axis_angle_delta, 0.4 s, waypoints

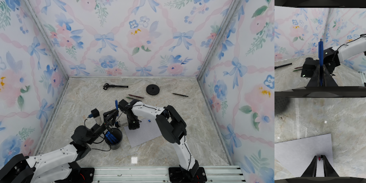R 276 -6 18, 0 0 -100, 98 20 0, 17. L 244 80 269, 69 -68 23, -72 -66 20, 9. Camera -126 -18 888, 63 -1 -78, -1 -100 1

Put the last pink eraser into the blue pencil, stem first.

right position: -0.1 -0.1 -0.2; rotation: -0.74 0.67 0.10 0.2; gripper: 1.5
left gripper: 0.0
